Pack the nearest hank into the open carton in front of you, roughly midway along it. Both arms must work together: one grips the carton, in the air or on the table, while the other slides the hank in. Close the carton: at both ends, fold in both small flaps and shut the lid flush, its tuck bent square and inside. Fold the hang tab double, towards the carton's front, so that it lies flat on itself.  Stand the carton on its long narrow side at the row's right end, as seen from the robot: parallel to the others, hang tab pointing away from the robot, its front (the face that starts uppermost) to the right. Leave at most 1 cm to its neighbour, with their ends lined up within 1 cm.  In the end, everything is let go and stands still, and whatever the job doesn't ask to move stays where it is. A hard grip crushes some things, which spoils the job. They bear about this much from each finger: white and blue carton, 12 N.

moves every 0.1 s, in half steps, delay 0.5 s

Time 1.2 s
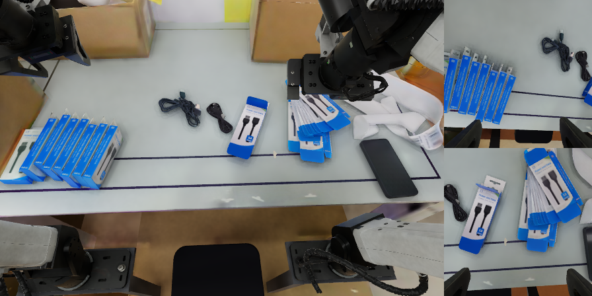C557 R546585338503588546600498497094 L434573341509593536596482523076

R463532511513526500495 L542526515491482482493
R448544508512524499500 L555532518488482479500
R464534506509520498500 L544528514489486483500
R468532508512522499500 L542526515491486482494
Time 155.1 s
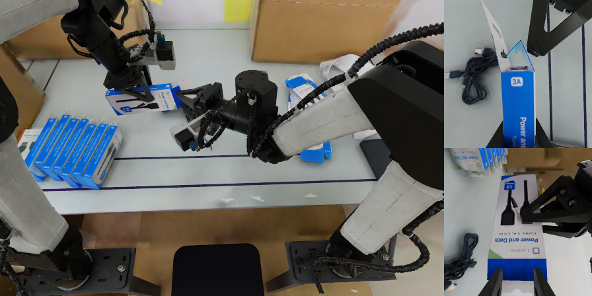C557 R479600349414516548487401510031 L462601353542591498504496400022

R492502503
R492502506
R492500509
R492494509
R493494511501498502500
R493494511
R493494511501496502500
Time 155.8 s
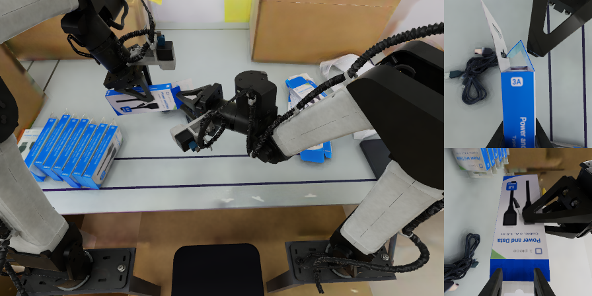C557 R479601350414517547486402511031 L462601353542591498504496400022

R495496509
R496496508
R499496508
R499496508
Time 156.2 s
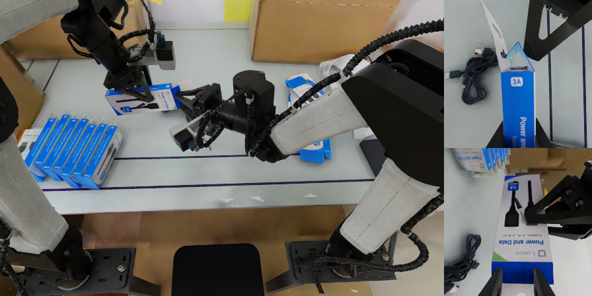C557 R478601350413517546486402511031 L462601353542591498504496400022

R499496508
R501496507
R501496507
R501496504
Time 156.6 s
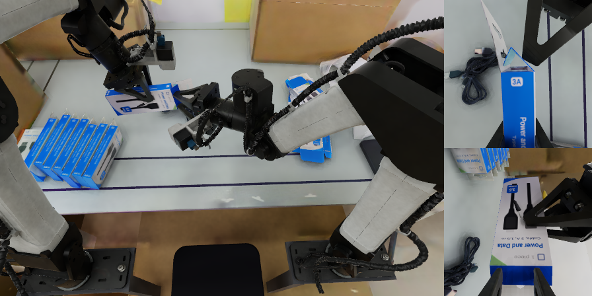C557 R477601350412517545486402511031 L462601353542591498504496400022

R501496504
R502498503
hold
hold
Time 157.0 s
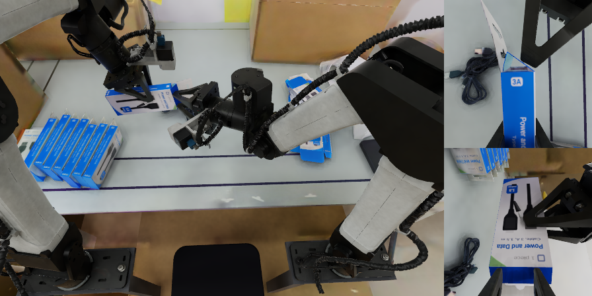C557 R477601351412517544486402511031 L462601353542591498504496400022

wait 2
R498500504
R497500510
R495500509
R492500506
R495500504
R496500501
R496500501
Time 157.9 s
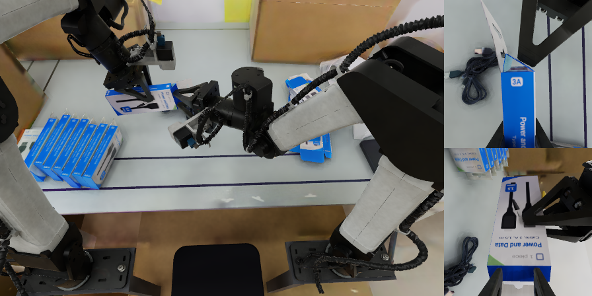C557 R477601351412517545486401510031 L462601353542591498504496400022

R496502501
R496500501
R496502501
hold
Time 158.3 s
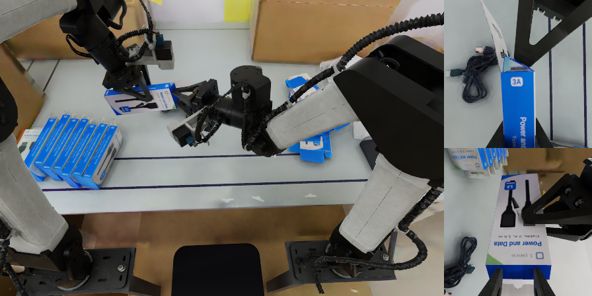C557 R477601352412517545487401510031 L462601353542591499505497400022

hold
L502498496
L502498496
L502498496
L502498496
L502498496
R499500506 L502498496
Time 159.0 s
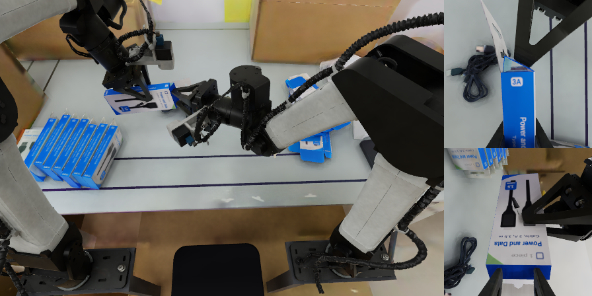C557 R476601353412517545487401510031 L461601353542591499505497400022

R497500512 L502498496
R498500514 L503498495
R496500511 L506498495
R497500510 L509498493
R496500508 L509498493
R495500507 L509498493
R496500501 L508498497
L507496499
L507496499
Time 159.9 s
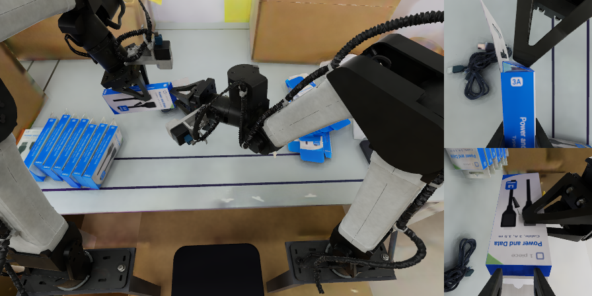C557 R475601353412517544487401510031 L460601354541591500506498400022

L507498499
L507498499
L507498499
L507498499
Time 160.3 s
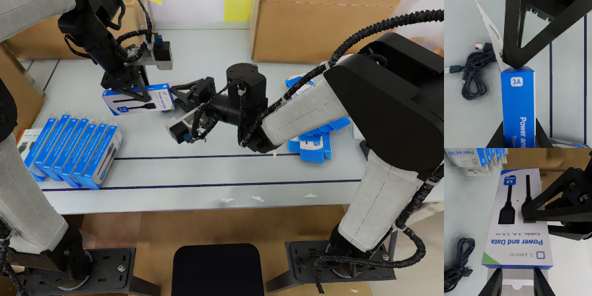C557 R475601354412516545487401510031 L460601353541591499506496400022

L507498499
L507498499
L507498499
L506498501
L506498501
L506498501
R515496493 L507498499
R532494485 L506498501
R559492481498494501500 L506498501
R583490475498488501500 L504498499
R586490499501476502500 L494500502
R580496521504468502500 L476504509501496507500
R549502507503468500500 L466506512504494512500
R511506504500462500500 L468508518506494513500
R490514500496460498500 L471508518507496512500
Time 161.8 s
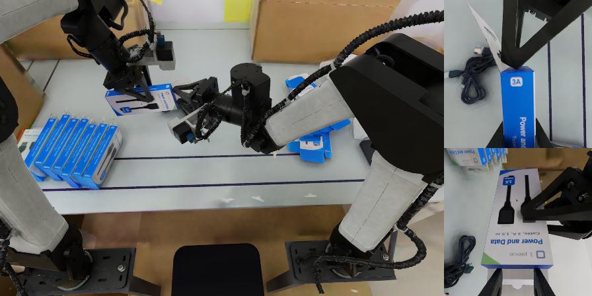C557 R482599355411515544488401510031 L465600351546589497502495400022

R489518509494464499500 L474506518507496512500
R501520504493472498500 L481506515506498508500
R498522494492480499500 L490502513505498506500
R490520487490484497500 L496500511
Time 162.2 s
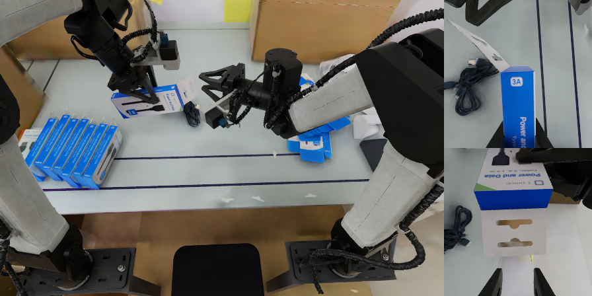C557 R490597363408512538489401505031 L465600350546588495502493400022

R486520488493486498500 L500500510
R487518487493488498500 L502498509
R487520480493488498500 L503498508
R483520472493488498500 L504498505
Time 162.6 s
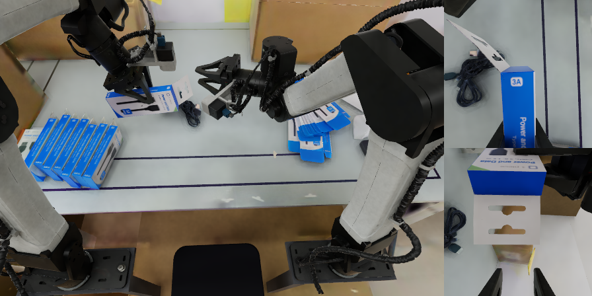C557 R488597368405512530489401504031 L462601351542590496503494400022

R481520469493490498500 L502498503
R480518472493490498500
R489516476493492498500
R495516481493494498500
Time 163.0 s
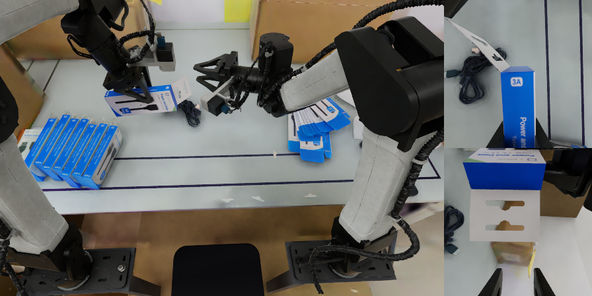C557 R487598370405512529488401503031 L462601352542591497504496400022

R500516484493496498500
R500516484493496498500
R500514484493496498500
R500516484493496498500
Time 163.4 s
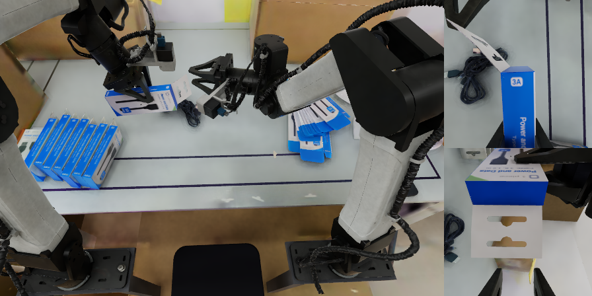C557 R484598367404512526488401503031 L462601352542591498504496400022

R500516484493496498500
R502514486493496498500
R503514488493496498500
R501512489494498499500
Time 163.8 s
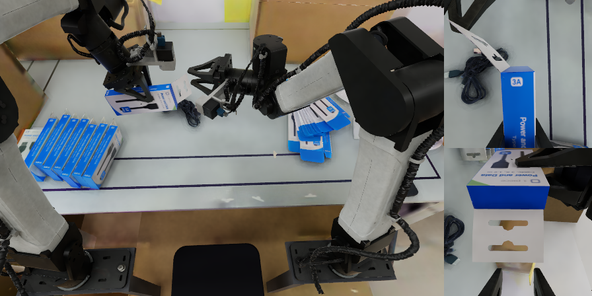C557 R484598367404512526488401503031 L462601352542591498504496400022

R501510489
R501506492
R499498496
R499496498
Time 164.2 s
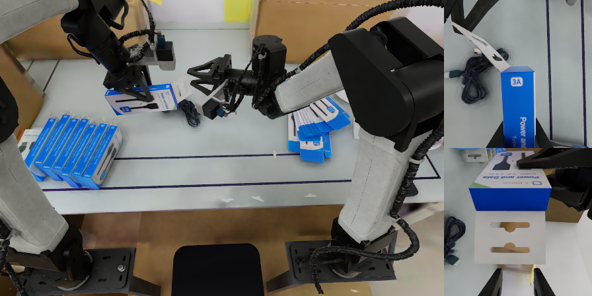C557 R484599367404513526487401505031 L462601352542591498504496400022

R499496498
R499496498
R500496500
R500496500
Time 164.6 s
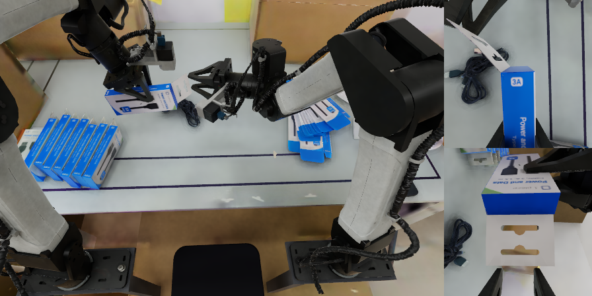C557 R484601366404514525487401507031 L462601352542591498504496400022

R500496500
R500496500
R500496500
hold
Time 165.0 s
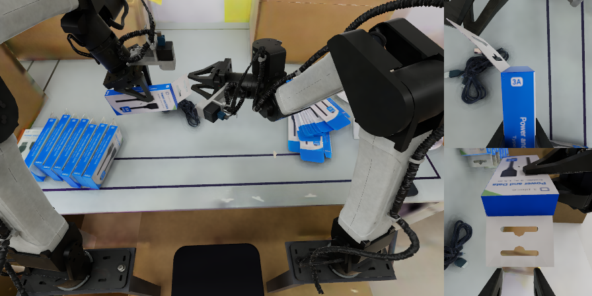C557 R484601366404514524487401507031 L462601352542591498504496400022

hold
hold
hold
hold
R504498505500496500500
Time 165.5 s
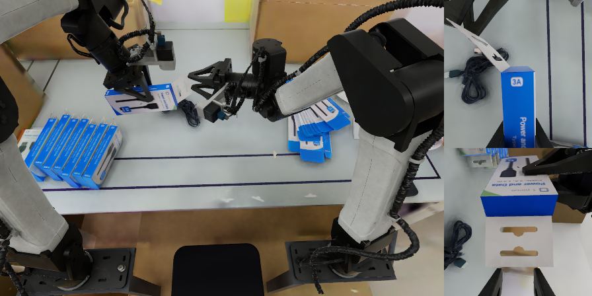C557 R484601366404514524487401507031 L462601352542591498504496400022

R509498508
R510498515500486500500
R508498519498478501500
R503498526500474500500
R500502528499472498500
R495508519498474497500
R494510515498476497500
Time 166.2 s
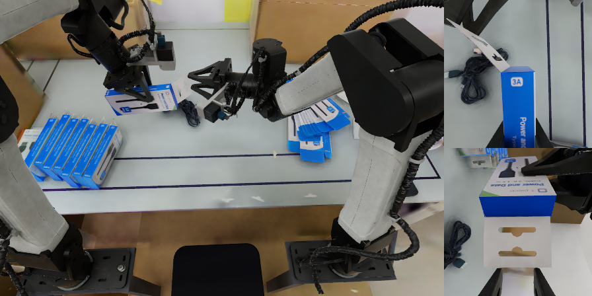C557 R484600365404513523488401507031 L462601352542591498504496400022

R494514505495480497500
R492514503495482497500
R496512501495488497500
R496510498496494498500
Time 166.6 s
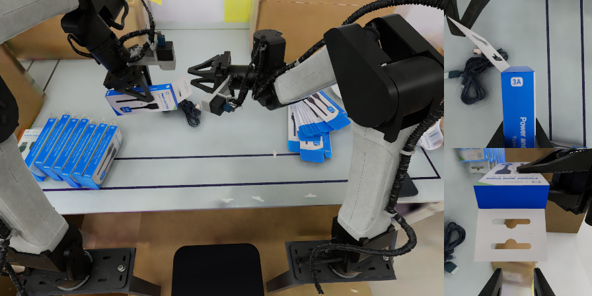C557 R483599369401511510489401503031 L462601352542591498504496400022

R500508500
R501508504
R501508504
R502508506
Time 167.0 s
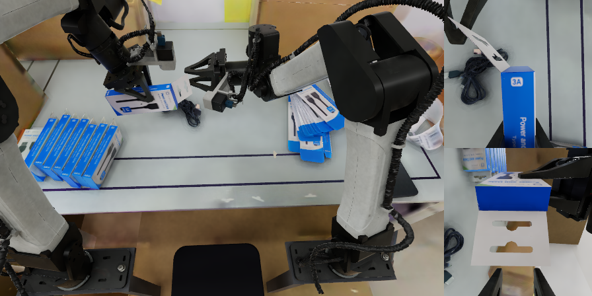C557 R481600368401512501488401503031 L462601352542591498504496400022

R501508504
R501508504
R502508506
R502506506
R501504504
R500498503
R500496503
R500496503
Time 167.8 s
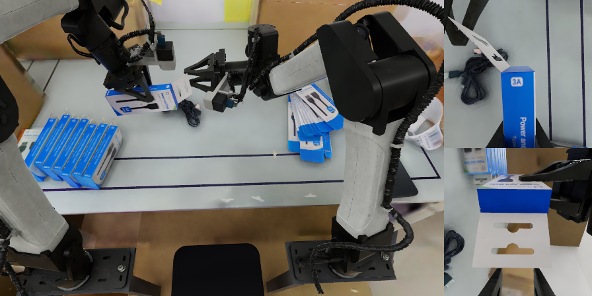C557 R481600368401512500488401504031 L462601352542591498504496400022

hold
hold
hold
hold
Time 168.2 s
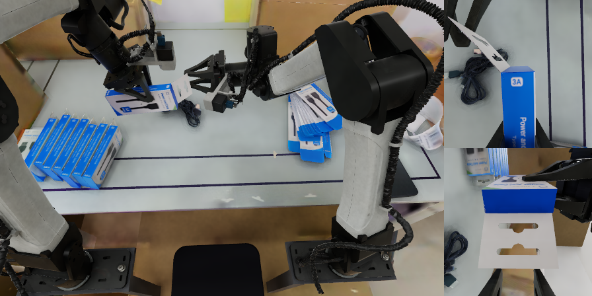C557 R481601368401513500487401505031 L462601352542591498504496400022

R503498490
R504498482
R510498477500502500500
R515498473500506500500
R516490472503506500500
R513474474508508501500
R510460477512510503500
R510462477512510503500
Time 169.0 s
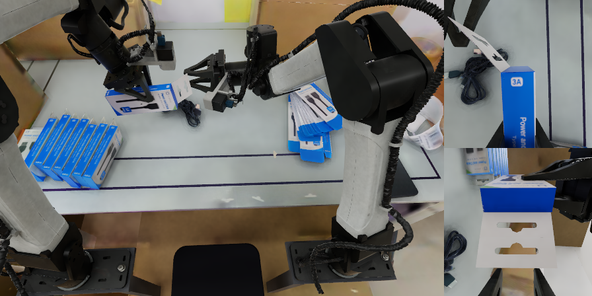C557 R482603367401513499487401507031 L462601352542591498504496400022

R505462478514510504500
R501464479514510504500
R499464483511510504500
R498464484511510504500
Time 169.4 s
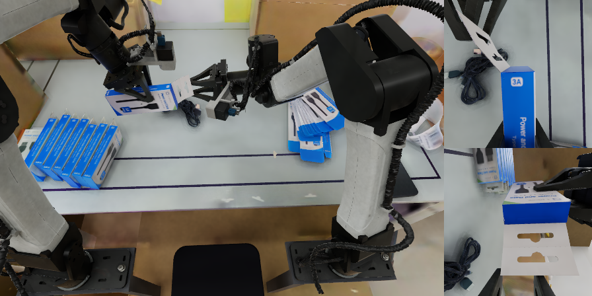C557 R484605363401515501485402510031 L462601352542591498504496400022

R495464484511510504500
R495464484511510504500
R495464484509510505500
R497464490509510505500
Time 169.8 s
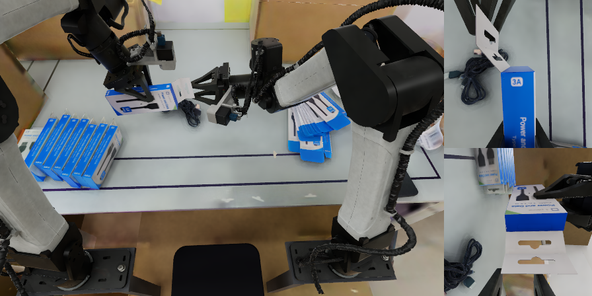C557 R484604361401515503485402509031 L462600352542591498504496400022

R498464491509508505500
R499464493509506505500
R501464494509506505500
R501464494509506505500
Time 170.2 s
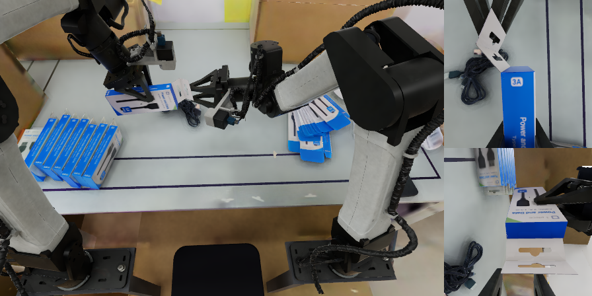C557 R484604359401516505485402509031 L462600352542591498504496400022

R501466494509506505500
R499466496509504505500
R499472498509502505500
R500494500
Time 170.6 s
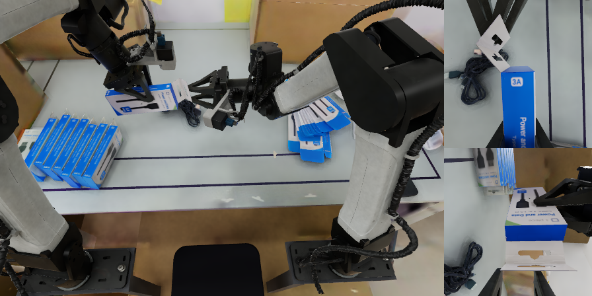C557 R483604359401516506485402509031 L462600352542591498504496400022

R503512500
R502516499495502497500
R501514502
R501512502
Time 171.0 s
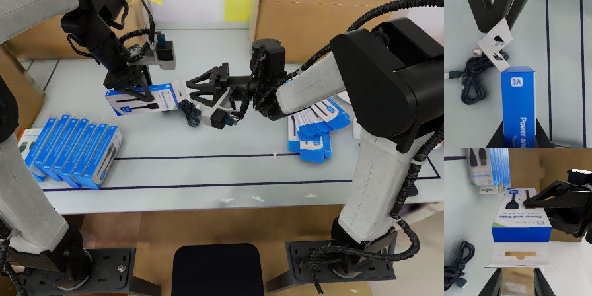C557 R483598358401512508488401503031 L462601352542591498504496400022

R500510500
R500510500
R500510500
R500510500
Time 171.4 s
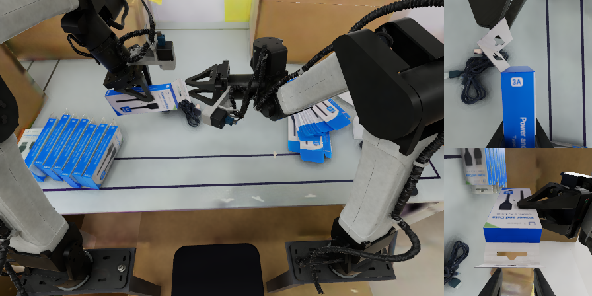C557 R483598358401512509488401503031 L462601352542591498504496400022

R500508500
R500506500
R500506500
hold
hold
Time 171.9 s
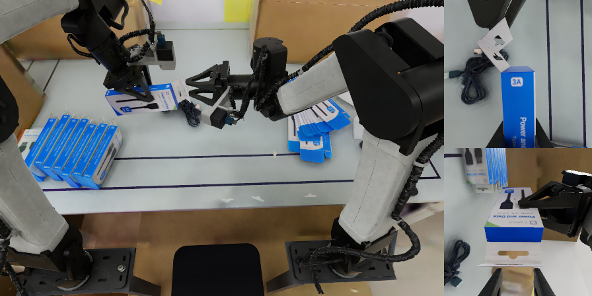C557 R483599358401512509488401504031 L462601352542591498504496400022

hold
R501504507
R501506514
R497506522
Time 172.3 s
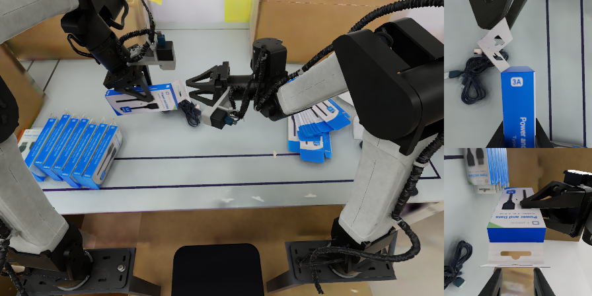C557 R483599358401513509487401505031 L462601352542591498504496400022

R495504529
R492494529
R490490526
R487490523
R489494521
R485494517
R483494511
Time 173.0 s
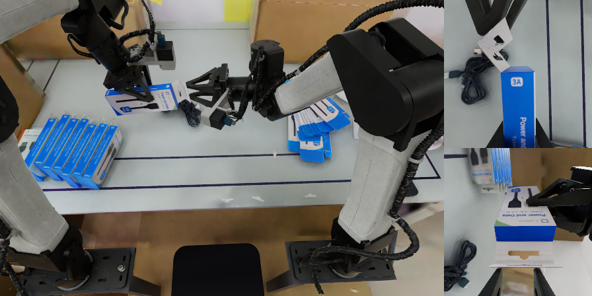C557 R482602359401514509486401507031 L462601352542591498504496400022

R482492509
R486490511
R491490512
R493488511
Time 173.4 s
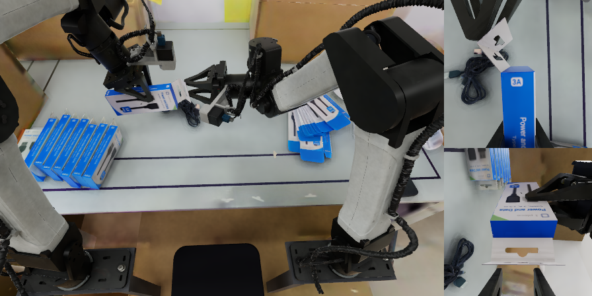C557 R482602361401514509487401506031 L462601352542591498504496400022

R493490511
R493490511
R493490508
R497492505
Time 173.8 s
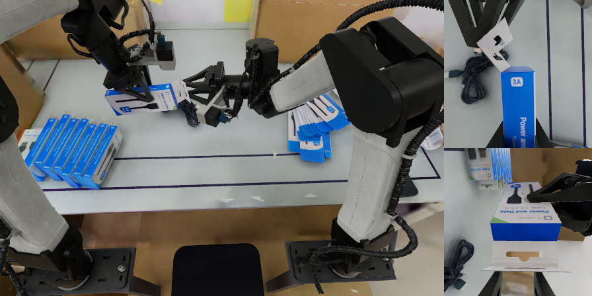C557 R480602361401514509486401506031 L462601352542591498504496400022

R498496501
R500496503
hold
hold
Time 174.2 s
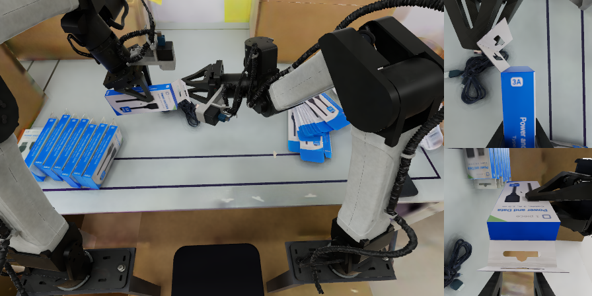C557 R480601362401514509487401505031 L462601352542591498504496400022

hold
hold
hold
R502498496
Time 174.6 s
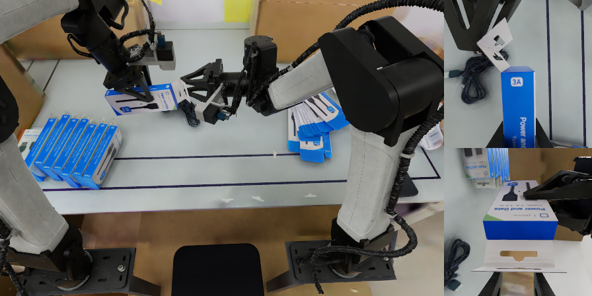C557 R479601362401514509487401505030 L462601352542591498504496400022

R503496490
R504496486
R506496482
R510496477
R509496473
R510492471
R508484471
R507480474
R506478475
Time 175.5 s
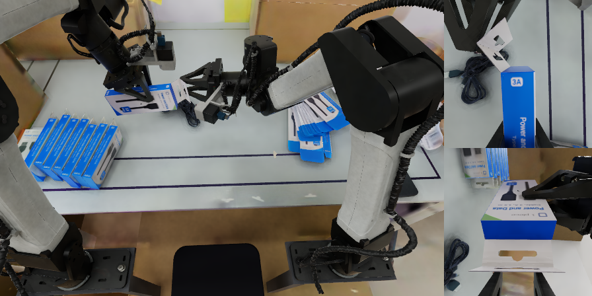C557 R480601362401514509487401506030 L462601352542591498504496400022

R504480476
R504480476504496502500
R504480476
R504480476
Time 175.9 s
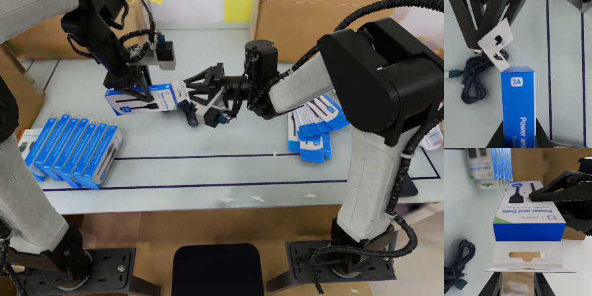C557 R480603361402515510486401507030 L462601352542591498504496400022

R502480480504496502500
R499486486
R498496491
R499502493
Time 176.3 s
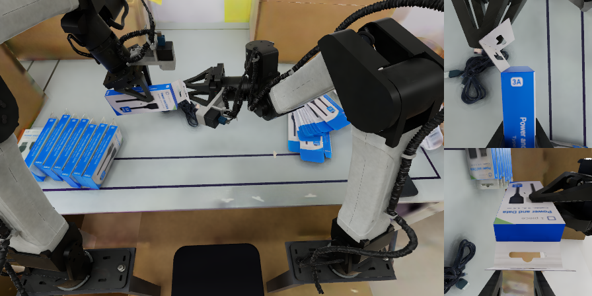C557 R481603360402515511486401507030 L462601352542591498504496400022

R498502494
R498502494
R498502494
R498502494
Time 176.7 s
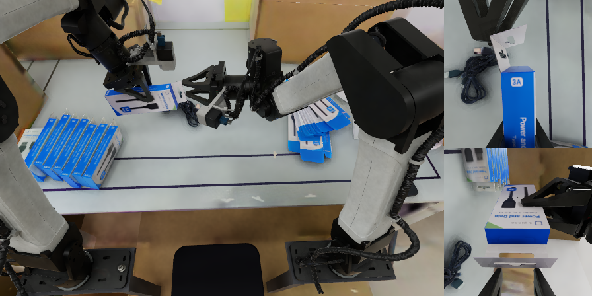C557 R481600359402514511487401505030 L462601352542591498504496400022

R499502496
hold
hold
R502502503
R502502503
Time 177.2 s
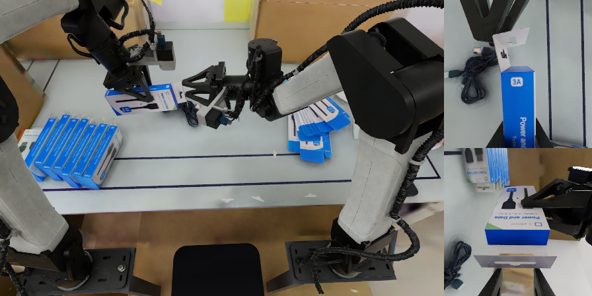C557 R481600358401514509487401505030 L462601352542591498504496400022

R502502503
R509502508
R513500513
R523500513
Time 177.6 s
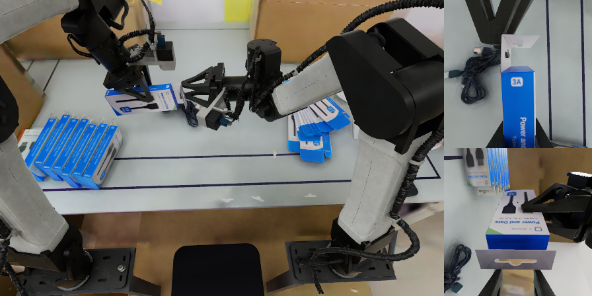C557 R481600357401513508487401505030 L462601352542591498504496400022

R527498512500504500500
R531498504500512500500
R530498496502518499500
R522492493504524499500
R514486502508530501500
R510486513508528501500
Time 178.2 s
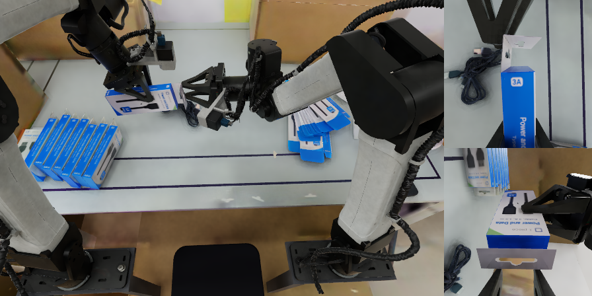C557 R481600357401513507487401504030 L462600353543590498504496400022

R503488513506526501500
R500490516504526502500
R501490512501526502500
R499490511501526502500
